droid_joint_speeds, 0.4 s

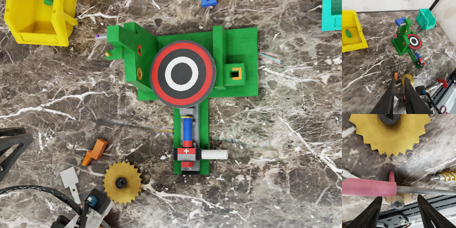R joints 77 148 137 -80 0 103, 106 176 27, 0 -1 -100, -43 -90 1, 71. L joints -2 68 58 -46 30 12, 296 216 200, 50 -50 -71, -47 -84 28, 19. Camera 299 -189 692, 7 32 -95, 3 -95 -32

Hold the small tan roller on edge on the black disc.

[0.00, 0.00, -0.03, 0.04, 0.00, 0.00, 0.23, 0.00, 0.00, 0.00, 0.00, 0.00, 0.00, 0.80]
